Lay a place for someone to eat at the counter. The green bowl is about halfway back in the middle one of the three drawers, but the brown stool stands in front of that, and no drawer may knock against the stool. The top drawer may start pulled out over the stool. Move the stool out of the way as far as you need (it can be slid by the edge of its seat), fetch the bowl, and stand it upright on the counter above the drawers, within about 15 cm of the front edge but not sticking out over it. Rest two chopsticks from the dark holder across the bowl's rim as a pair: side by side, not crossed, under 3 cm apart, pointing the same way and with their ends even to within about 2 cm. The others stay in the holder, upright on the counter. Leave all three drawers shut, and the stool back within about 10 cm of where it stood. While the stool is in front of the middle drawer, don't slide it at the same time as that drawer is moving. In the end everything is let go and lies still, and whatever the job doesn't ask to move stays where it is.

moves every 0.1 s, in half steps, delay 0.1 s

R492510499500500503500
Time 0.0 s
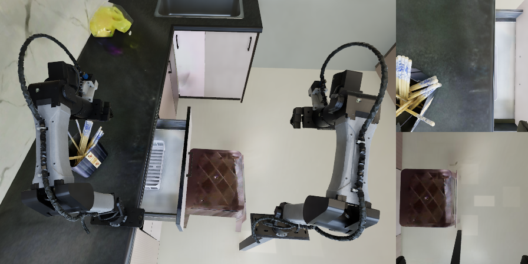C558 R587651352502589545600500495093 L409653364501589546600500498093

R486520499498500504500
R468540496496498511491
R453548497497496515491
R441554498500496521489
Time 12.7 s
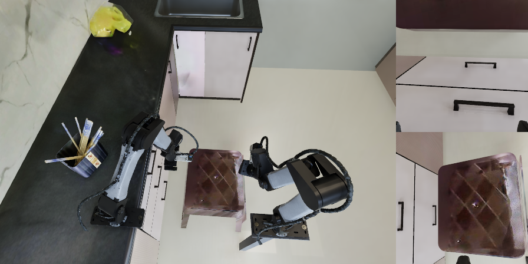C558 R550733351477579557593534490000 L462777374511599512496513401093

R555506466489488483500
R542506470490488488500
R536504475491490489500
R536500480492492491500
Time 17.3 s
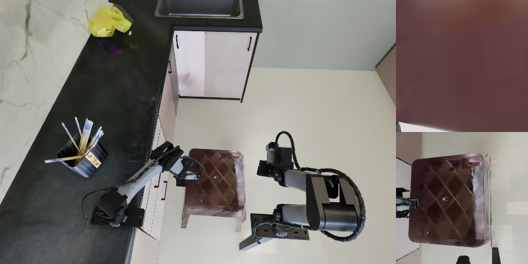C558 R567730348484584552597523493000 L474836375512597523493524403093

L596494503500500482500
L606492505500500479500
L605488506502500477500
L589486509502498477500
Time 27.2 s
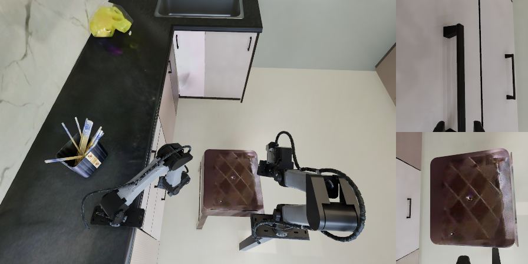C558 R567730348484583553597523493000 L442808362454570555582557497024

L477538498
L479538497
L483532499
L493526504
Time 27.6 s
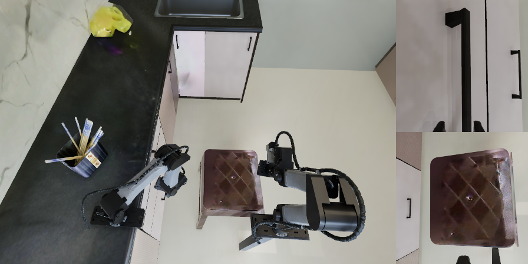C558 R567730348484583553597523493000 L437812361452570553581558497024

L494524505
L494522502
L494520500
L494520500
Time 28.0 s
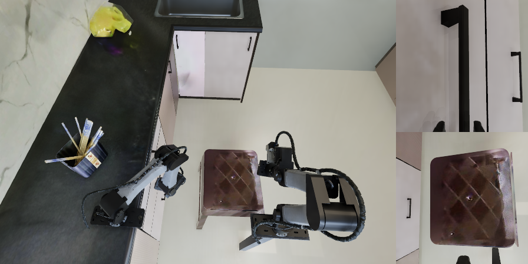C558 R567730348484583553597523493000 L436815362453570554582557497024

L493520501
L494518500
L496514498
L502510499
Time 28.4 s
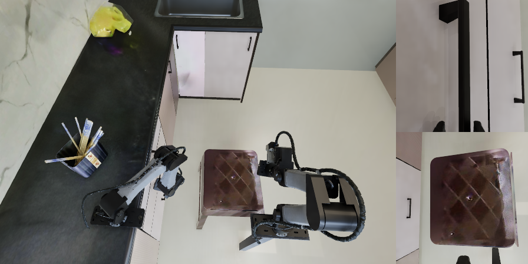C558 R567730348484583553597523493000 L434817362453570554582557497024

L503508500
L502508499
L500508497
L500506497
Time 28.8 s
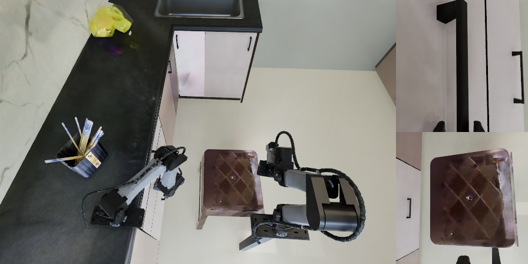C558 R567730348484583553597523493000 L435817362453570554582557497024

L500504497
hold
hold
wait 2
L500500500500500500477
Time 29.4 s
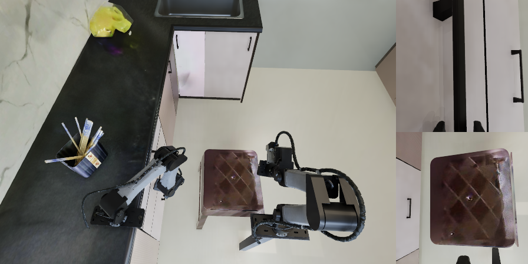C558 R567730348484583553597523493000 L435818362454570554582557496024

L500500500500500500477
L498498501501500502491
L497500500500502503491
L498500501500502503490
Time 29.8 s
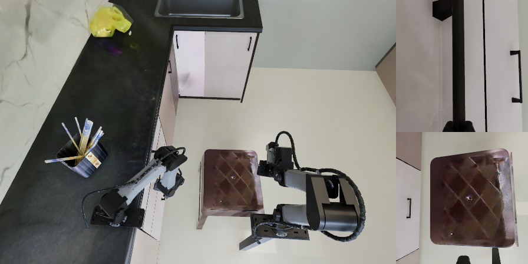C558 R567730348484583553597523493000 L435818362454571554583556497011

L506500500
L513500500
L526500497
L541498496
L566498494500502500491
L586498493499502496490
L600500492498502491490
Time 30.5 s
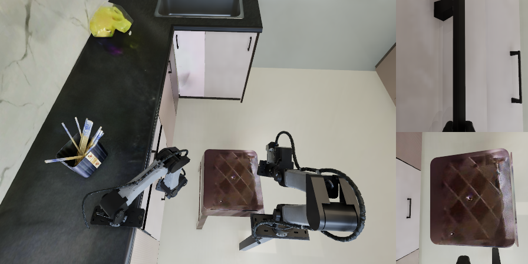C558 R567730348484583553597523493000 L439818362451568555580560498011

L607500491498500488490
L612498490497500487490
L617498490497500484490
L620498490496500483490
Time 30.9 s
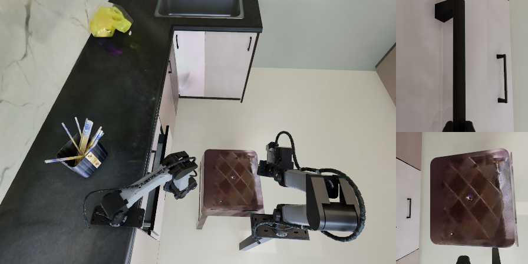C558 R567730348484583553597523493000 L451818361451567556580561497011

L623500491497500481490
L626500491497500481490
L629500491499500480490
L631500491498500479490
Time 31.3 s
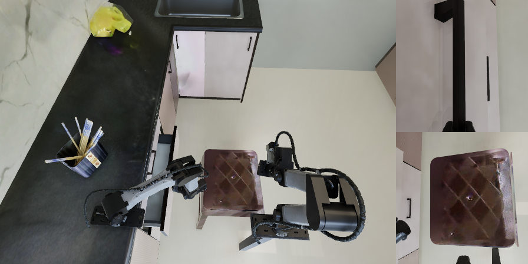C558 R567730348484583553597523493000 L464818360452567556580560497011

L634500492499500477490
L636500490499500477490
L631500491498500476490
L614500493499500474490
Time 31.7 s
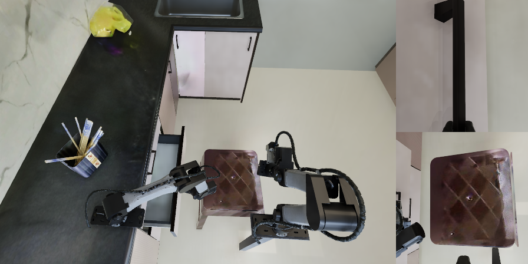C558 R567730348484583553597523493000 L476818359452568556580559497011

L603502495499500474490
L591502496499500477490
L581504494497500481490
L574504495497500481490
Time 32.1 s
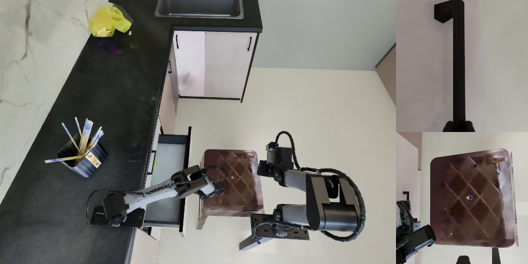C558 R567730348484583553597523493000 L485818359455569557582557497011

L567504496497500481490
L560504497497500481490
L560504497496500480490
L560504497496500480490
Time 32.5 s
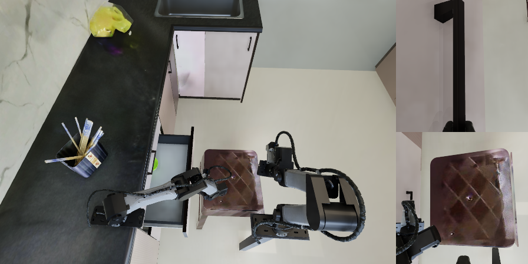C558 R567730348484583553597523493000 L489818359455569557582557497011

L563504497498500479490
L566504497499500480490
L560504497499500480490
L556504498499500480490
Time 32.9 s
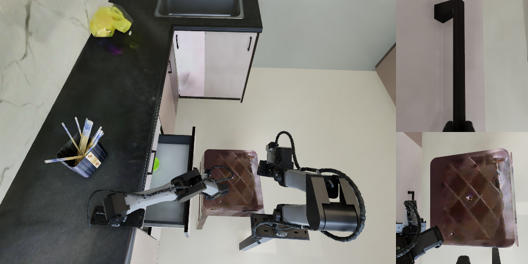C558 R567730348484583553597523493000 L491818359455569557582556497011

L547504497498500479490
L543504498497500481490
L543504498497500481490
L543504498497500481490
L543504498497500481490
L543504498497500481490
L543506498497500481515
L543506498497500481515
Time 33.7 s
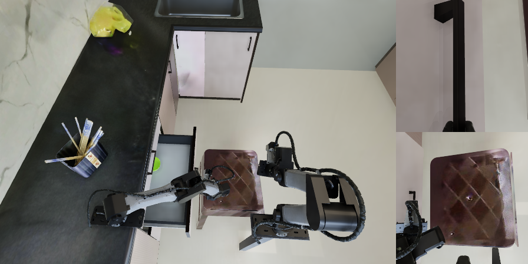C558 R567730348484583553597523493000 L492818359455569557583556497012

L543504498497500481513
L533500499498500486500
L530498498500500487500
L529498497498500488500
L533490499501500489500
L538482499499500490500
L548460498498500488500
L560440499498498488500
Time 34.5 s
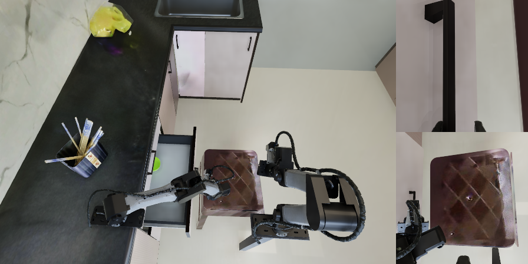C558 R567730348484583553597523493000 L494819359458571556585553497025

L549412503491496489500
L541388508487492488500
L534384516487490488500
L515386527487488490500
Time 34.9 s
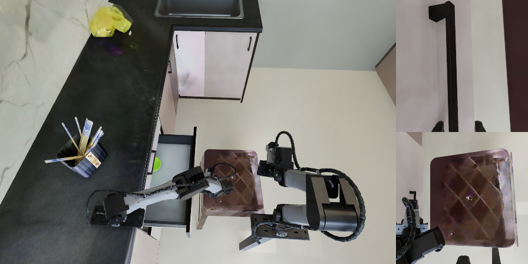C558 R567730348484583553597523493000 L501808357463578550589546494025

L481402521482488500500
L446420514476488509500
R493504498 L442416515475486511500
R486510499497500503500 L445404512475488511500
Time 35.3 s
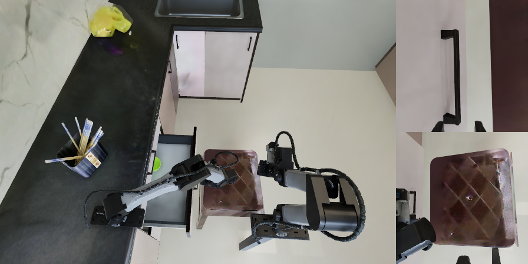C558 R567730348484583553597523493000 L502797359466584542592540495025

R482512497 L451404510476490509500
R464528491494498505500 L440406516479490512500
R447542487491496508500 L427414519479490518500
R435552484489496512500 L401438526482492525500
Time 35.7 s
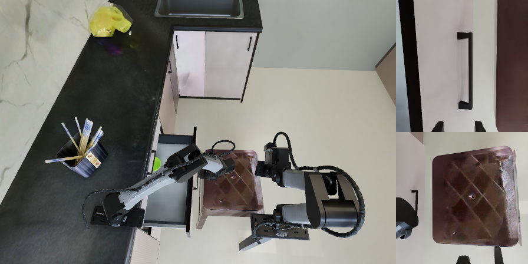C558 R563733347482584551597524494000 L500786362467589531593536496025

R433552489490498513500 L385456531485494531500
R431546496495500512500 L376468533488496536500
R430542501498502513500 L378472535493498538500
R430540501498502513500 L380472538495500538506
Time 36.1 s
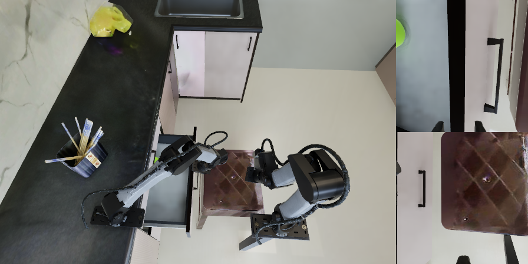C558 R551743342475588541596529497000 L488783369460588523591542498025

R430540501497504515500 L379474539495502538506
R429540505497504515500 L378484538497502537500
R425540511497504515500 L378494535496502535500
R422538513499502517500 L381510530497502531500
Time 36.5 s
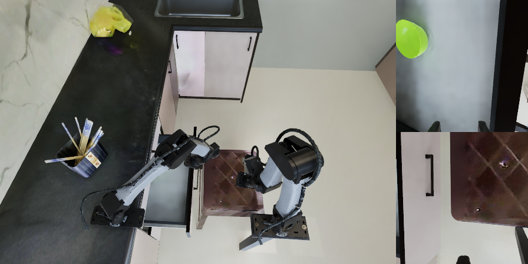C558 R542751339471589535594533496000 L478782375453586522588548498031

R421540509499502517500 L387526527498502528500
R423542502496502517500 L388544519496504527500
R423544499494502515500 L387556514495504525500
R425546498494502515500 L386560510494504524500
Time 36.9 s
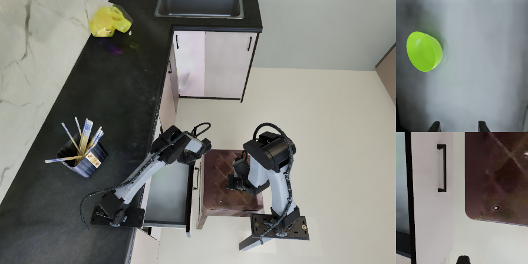C558 R531759338465588531592538496000 L468786382450584523586551499031

R425548492492500515500 L388560510494502521500
R430554486490500513500 L394558514495502519500
R435556482490500513500 L395558512495502519500
R438560476492500512500 L397556511495502519500
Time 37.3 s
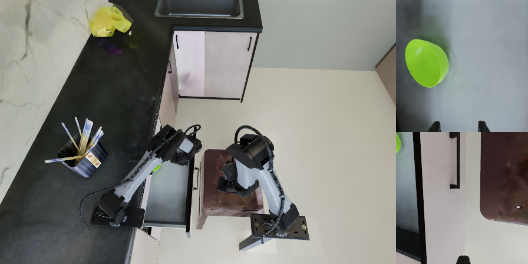C558 R520767337459587528590543495000 L456797386449583523585552498031

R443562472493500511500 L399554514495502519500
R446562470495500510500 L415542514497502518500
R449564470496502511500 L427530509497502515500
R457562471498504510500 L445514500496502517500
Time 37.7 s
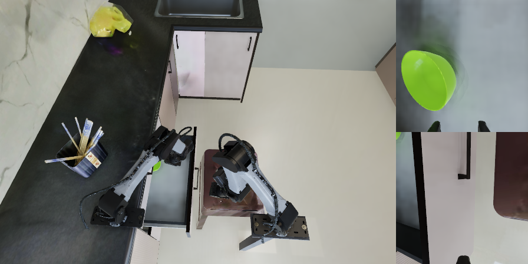C558 R511777333455586524588548495000 L447806390449583523585553498031

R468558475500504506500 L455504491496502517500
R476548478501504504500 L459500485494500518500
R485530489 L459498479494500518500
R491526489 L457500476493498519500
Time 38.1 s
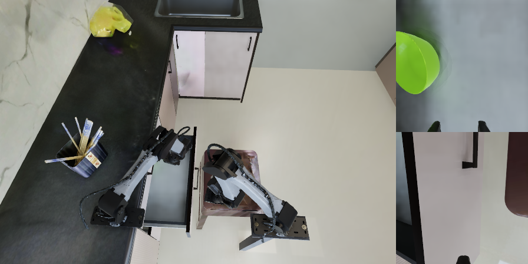C558 R505785329452584523586551495000 L446807392450583525585552497031

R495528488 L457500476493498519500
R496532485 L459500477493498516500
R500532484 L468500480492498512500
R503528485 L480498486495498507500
